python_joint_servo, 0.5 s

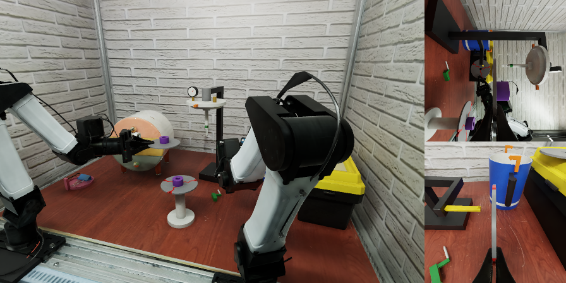R joints 28 69 19 23 36 15, 326 -243 118, 91 -18 -38, -18 -98 4, 4. L joints -14 82 24 58 49 -90, 307 92 202, 44 -90 -1, 1 0 100, 4. Camera -350 -300 462, 92 24 -32, 25 -97 0
right.servo_j([0.496, 1.207, 0.332, 0.394, 0.633, 0.258])
right.gripper.move(0.004)
left.servo_j([-0.250, 1.436, 0.422, 1.011, 0.856, -1.566])
left.gripper.move(0.004)

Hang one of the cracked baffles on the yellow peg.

right.servo_j([0.482, 1.202, 0.367, 0.416, 0.620, 0.254])
right.gripper.move(0.000)
left.gripper.move(0.000)
